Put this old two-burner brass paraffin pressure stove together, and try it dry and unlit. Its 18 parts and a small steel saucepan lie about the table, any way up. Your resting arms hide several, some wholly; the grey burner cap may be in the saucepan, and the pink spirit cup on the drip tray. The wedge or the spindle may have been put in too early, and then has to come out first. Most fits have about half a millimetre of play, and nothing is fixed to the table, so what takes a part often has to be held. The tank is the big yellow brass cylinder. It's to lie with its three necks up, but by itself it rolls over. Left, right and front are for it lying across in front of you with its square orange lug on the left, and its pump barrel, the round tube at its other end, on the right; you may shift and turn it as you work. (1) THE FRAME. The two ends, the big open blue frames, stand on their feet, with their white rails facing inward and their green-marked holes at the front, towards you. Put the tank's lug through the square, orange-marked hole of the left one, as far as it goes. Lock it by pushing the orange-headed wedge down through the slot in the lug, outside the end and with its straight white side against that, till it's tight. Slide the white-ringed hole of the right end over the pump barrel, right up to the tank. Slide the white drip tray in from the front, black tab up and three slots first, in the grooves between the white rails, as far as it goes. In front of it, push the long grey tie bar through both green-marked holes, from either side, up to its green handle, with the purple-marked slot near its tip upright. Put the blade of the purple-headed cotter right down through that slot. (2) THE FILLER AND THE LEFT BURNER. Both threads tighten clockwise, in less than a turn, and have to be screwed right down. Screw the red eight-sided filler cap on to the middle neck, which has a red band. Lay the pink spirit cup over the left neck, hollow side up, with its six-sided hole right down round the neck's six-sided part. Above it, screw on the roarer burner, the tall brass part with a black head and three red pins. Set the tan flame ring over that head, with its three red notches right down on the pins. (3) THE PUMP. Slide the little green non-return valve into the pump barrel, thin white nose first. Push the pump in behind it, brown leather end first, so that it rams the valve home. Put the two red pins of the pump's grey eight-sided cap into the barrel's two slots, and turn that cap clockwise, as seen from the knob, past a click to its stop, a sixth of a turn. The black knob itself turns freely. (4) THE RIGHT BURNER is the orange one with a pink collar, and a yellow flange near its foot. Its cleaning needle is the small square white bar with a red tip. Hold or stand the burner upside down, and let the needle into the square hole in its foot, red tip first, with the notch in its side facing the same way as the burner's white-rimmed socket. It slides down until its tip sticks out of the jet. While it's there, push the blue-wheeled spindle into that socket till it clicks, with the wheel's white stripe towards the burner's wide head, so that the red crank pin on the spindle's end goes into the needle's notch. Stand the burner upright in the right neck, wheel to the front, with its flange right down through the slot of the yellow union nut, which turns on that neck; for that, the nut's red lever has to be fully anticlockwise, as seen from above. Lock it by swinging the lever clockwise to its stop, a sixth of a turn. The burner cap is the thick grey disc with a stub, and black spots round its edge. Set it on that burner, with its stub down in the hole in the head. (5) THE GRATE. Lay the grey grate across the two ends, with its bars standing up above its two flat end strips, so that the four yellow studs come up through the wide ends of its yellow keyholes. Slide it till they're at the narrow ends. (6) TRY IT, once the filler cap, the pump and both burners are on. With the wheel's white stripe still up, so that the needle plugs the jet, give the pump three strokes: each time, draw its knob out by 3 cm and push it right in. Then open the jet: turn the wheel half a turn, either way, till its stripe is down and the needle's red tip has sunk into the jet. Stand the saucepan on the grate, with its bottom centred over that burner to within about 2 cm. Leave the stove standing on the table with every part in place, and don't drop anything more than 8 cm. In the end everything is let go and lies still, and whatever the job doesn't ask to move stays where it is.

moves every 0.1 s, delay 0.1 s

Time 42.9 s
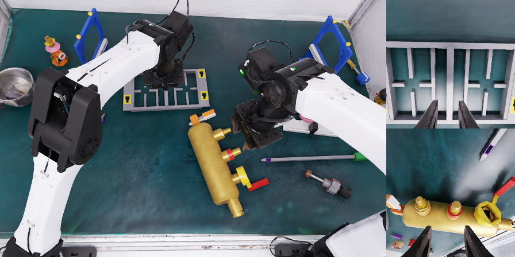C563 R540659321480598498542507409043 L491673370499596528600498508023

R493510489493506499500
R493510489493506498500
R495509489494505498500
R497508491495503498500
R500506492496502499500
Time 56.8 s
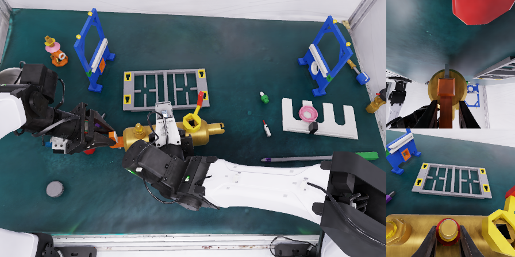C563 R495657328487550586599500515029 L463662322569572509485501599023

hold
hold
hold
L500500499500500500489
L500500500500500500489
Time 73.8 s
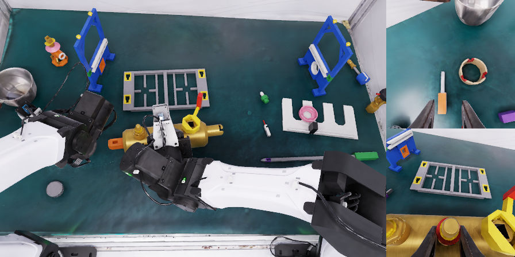C563 R495658328489549586599495516029 L427666322442573535554503584031

R502493501505502499490 L507486501477524489500
R503494501504502499490 L508484500479526489500
R503495501504502499490 L509481500481528488500
R502496500503501499490 L510479499484530488500
R502497500 L510476499486531488500
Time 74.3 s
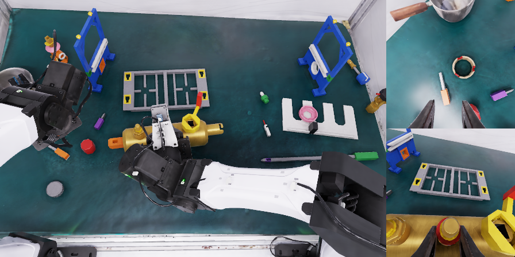C563 R495657328490547588599494515029 L427656325457585532573512567031

R502499499 L511474498489532489500
R502500499 L511473497491532489500
R502501499 L511471496494533490500
R502501499 L511469495496533490500
R502501499 L512467495498534491500
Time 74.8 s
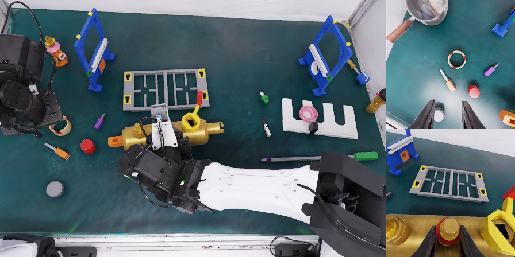C563 R495656328490545589599494514029 L426643325476591534591510540031

R502501499 L513466494500534491500
L515469505502531492500
L516471516503528493500
L518479532503523494491
L517489543502517495491
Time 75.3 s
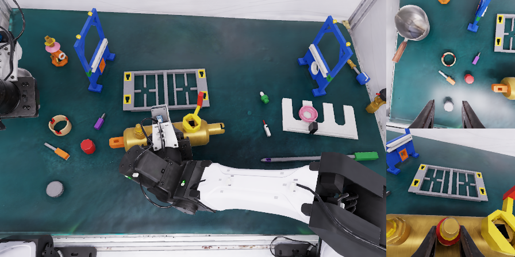C563 R495657328490546588599493514029 L427628326492591541599505510029

L516496548502513495495
L513499536502510495500
L513496538504509495500
L515495543505509495500
L516495553505509496500
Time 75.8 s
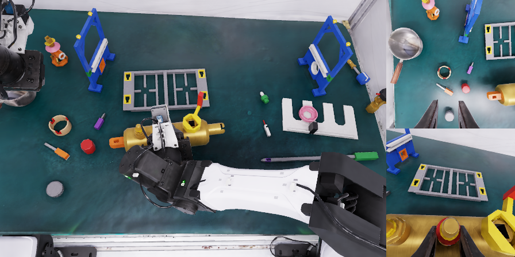C563 R495657328490546588599493514029 L429626339496591541600504500023

L515500542504508496500
L516503542505508495500
L517503544505508495500
L519501554506509495500
L517503545506508495500
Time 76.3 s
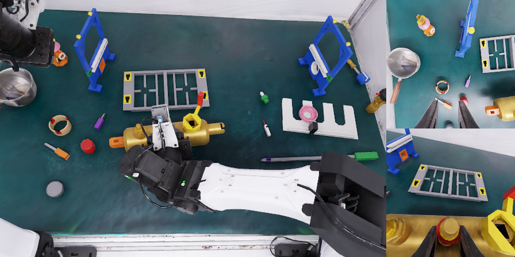C563 R495657328490545589599493514029 L431625353498591542600504496023

L517507543505508495500
L518508544505508495500
L520507551506509496500
L519510542505508496500
L518511536504508495500
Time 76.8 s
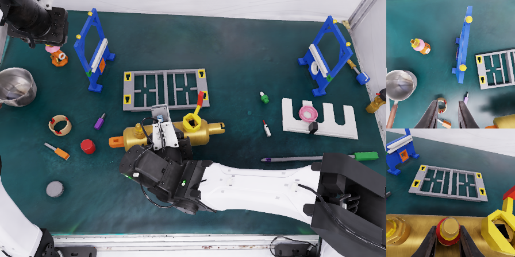C563 R495657328490545589599493514029 L435627368501589545600504491023

L516509532505507495500
L516507533505507495500
L516509530505507495500
L515509527504507495500
L514508523504507496500
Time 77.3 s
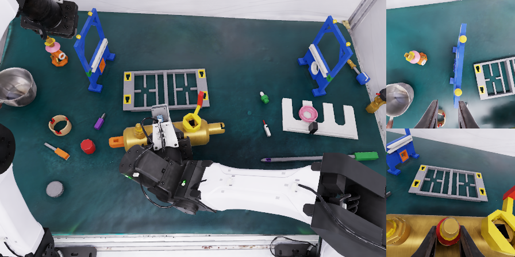C563 R495657328490545589599493514029 L437630376502589546599504488023

L513506522504506496500
L514506522504506496500
L513507522504506495500
L513508522504506495500
L512508518503506496500
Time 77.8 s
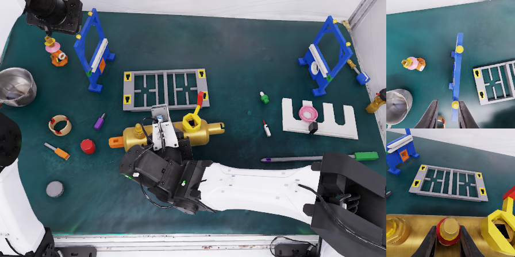C563 R495657328490546588599493515029 L438631380503588547599504486023

L511506516503505496500
L511505514503505496500
L511504513503505496500
L510505513503505496500
L510505513503505496500
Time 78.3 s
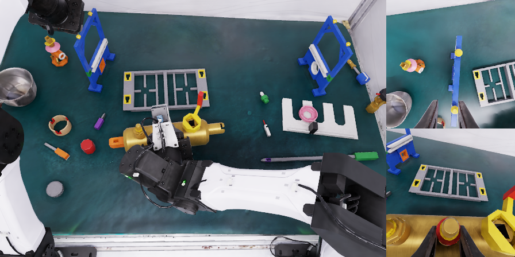C563 R495657328490546588599493515029 L439632381504588547599504486023

L509505511502504496500
L506503508502503497500
L504500505502502498500
L502497502
hold
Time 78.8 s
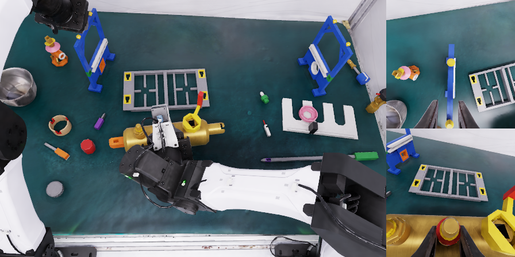C563 R495657328490546588599493515029 L441633384509587549598501482023

hold
L499500498
L499500498
L499500498
L499500498
L499500498
L499500498
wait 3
L499499499
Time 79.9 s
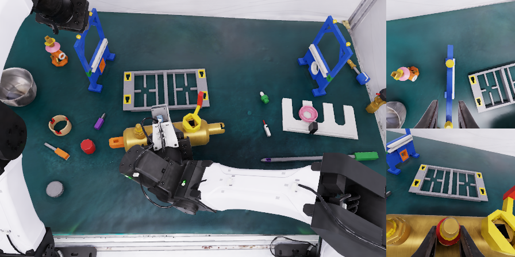C563 R495657328490546588599493515029 L441634384509587549598500481023

L500505503
L501511506
L501513508
L502513509
L502512510
L502512510
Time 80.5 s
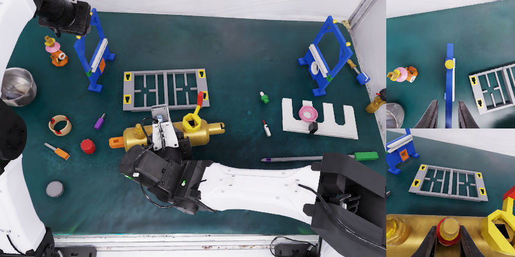C563 R495657328490546588599493515029 L441637385509587549598500481023

L502514510
L502517510
L502517508
L501519507
L501520507
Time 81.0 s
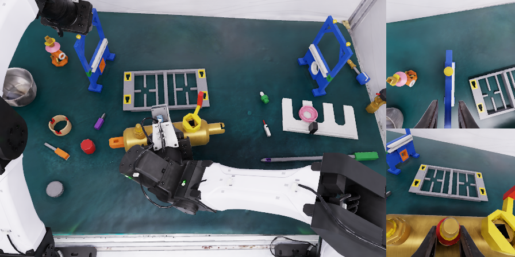C563 R495657328490546588599493515029 L442637387509586551598501481023

L501518507
L501516506
L501515505
L501514504
L501514504
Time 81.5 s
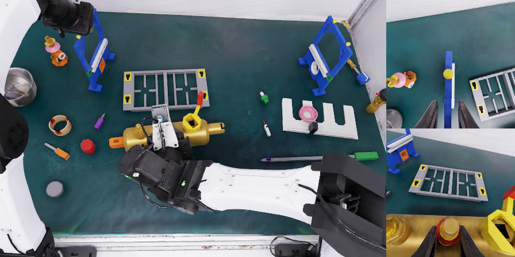C563 R495657328490546588599493515029 L442638387509586551598501481023

L501514504498500500492
L501512503498500500492
L500508502498500500495
L500503501
hold
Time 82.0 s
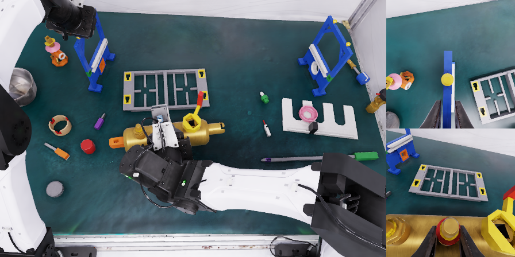C563 R495657328490546588599493515029 L442643388509587549598500481015

L500496500
L499495500501500500493
L499495500501500500493
L500495500
L500496500
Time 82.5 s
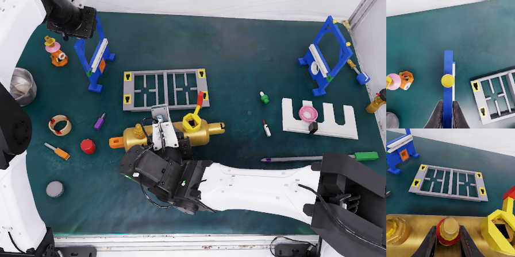C563 R495657328490546588599493515029 L442643388509587548598500481009

L499496500
L500496500
L500496500501500500491
L500496500501500500491
L500496500501500500492
L500496500
